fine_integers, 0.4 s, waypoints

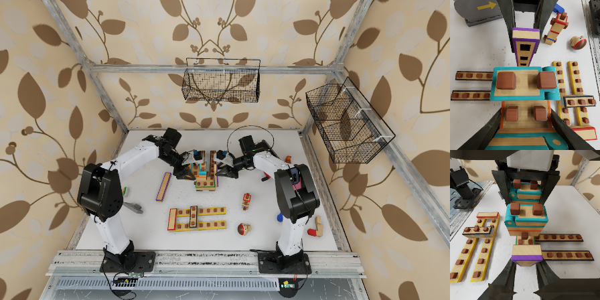R 347 -38 142, -3 87 -49, 100 3 0, 31. L 341 71 142, -3 -60 -80, -100 -2 6, 63. Camera -112 -76 867, 63 1 -78, 1 -100 0
34681,-3822,14212,-15491,-15995,-9050,3083,34069,7092,14235,18754,-17954,5672,6341

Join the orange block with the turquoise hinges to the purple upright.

34697,-3815,14213,-15506,-15973,-9040,583,34325,6178,16439,18000,-17901,6856,3896
